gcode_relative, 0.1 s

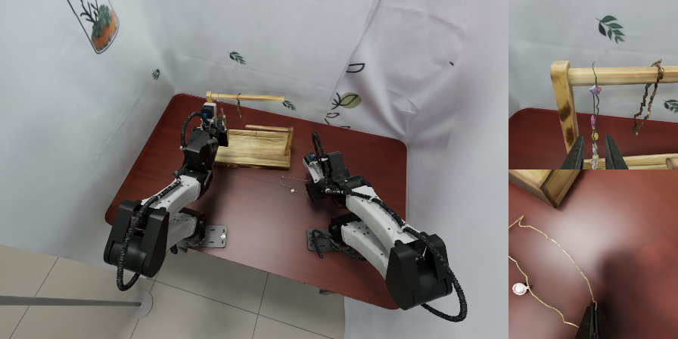R 179 -156 19, 40 22 -89, 48 -88 0, 2. L 335 167 190, 99 -11 -9, -11 -99 0, 18. Camera -198 25 862, 46 2 -89, 3 -100 -1

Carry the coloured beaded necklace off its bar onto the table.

T1 G91 G1 X-0.9 Y-3.3 Z0.3 A0.0 B0.0 C3.9 S0.0
T2 G91 G1 X4.9 Y-0.5 Z-2.2 A0.0 B0.3 C0.1 S19.1
